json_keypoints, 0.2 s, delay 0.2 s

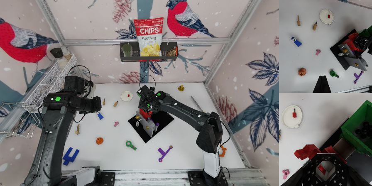R 390 10 148, 50 9 -86, -15 -97 -19, 74. L 288 271 300, 49 -22 -84, 0 -97 25, 0. Camera -51 62 798, 65 0 -76, -1 -100 -1
{"right": {"points": [330.0, -1.4, 251.1, 397.3, 55.6, 157.1, 383.0, -35.7, 138.7]}, "left": {"points": [228.4, 296.8, 400.7, 287.7, 261.2, 302.1, 287.6, 280.6, 297.1]}}

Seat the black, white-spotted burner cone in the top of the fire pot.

{"right": {"points": [333.5, 9.2, 236.0, 397.8, 51.8, 133.7, 383.8, -36.7, 127.4]}, "left": {"points": [228.4, 296.6, 400.7, 287.6, 261.0, 302.2, 287.6, 280.4, 297.2]}}
